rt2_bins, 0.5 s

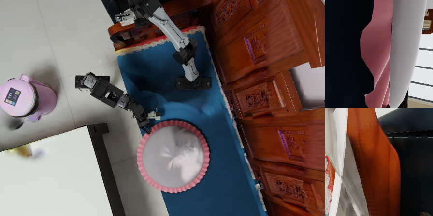R 294 14 283, 27 31 -91, 89 29 36, 74. L -298 -44 29, -84 -46 -28, -24 -15 96, 6. Camera -205 -127 1319, 4 0 -100, 2 -100 0

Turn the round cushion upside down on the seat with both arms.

0 110 120 166 174 106 164 50 114 124 131 128 128 128 255
